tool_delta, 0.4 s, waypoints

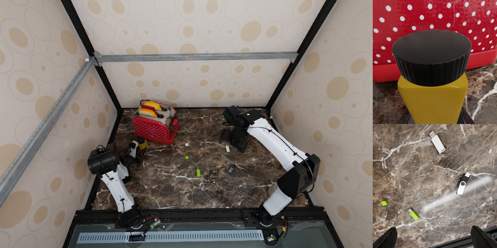R 220 682 404, -5 99 9, 85 9 -51, 84. L -276 843 489, 47 18 87, 88 3 -48, 41. Camera 873, 0 78 63, 100 0 0

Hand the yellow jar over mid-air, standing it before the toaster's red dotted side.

R500500500500500500501 L499501500500500499534
